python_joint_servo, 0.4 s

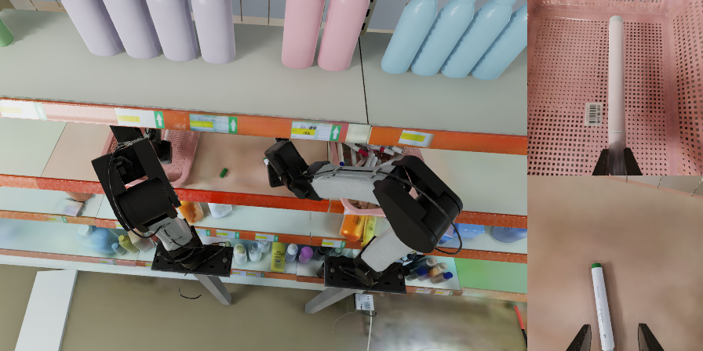R joints 50 90 41 -3 20 26, 278 15 64, 63 23 -75, 31 -95 -3, 39. L joints 35 86 39 -10 19 26, 308 377 58, 60 2 -80, 5 -100 2, 13. Camera -180 34 844, 48 3 -88, 9 -100 1
right.servo_j([0.878, 1.573, 0.711, -0.053, 0.347, 0.452])
right.gripper.move(0.039)
left.servo_j([0.606, 1.503, 0.676, -0.177, 0.335, 0.453])
left.gripper.move(0.013)

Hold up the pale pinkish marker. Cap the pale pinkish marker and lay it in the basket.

right.servo_j([0.881, 1.703, 0.791, -0.049, 0.306, 0.260])
left.servo_j([0.585, 1.607, 0.619, -0.052, 0.266, 0.436])
left.gripper.move(0.000)
